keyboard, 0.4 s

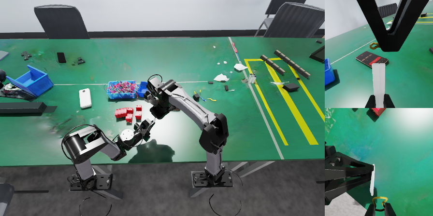R -16 802 445, -19 98 4, 69 10 72, 14. L -51 869 437, 68 12 73, 71 18 -69, 11. Camera 989, 0 85 52, 100 0 0

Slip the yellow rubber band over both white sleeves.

R> a7 f5 s2 k1 e3 x3 L> x3
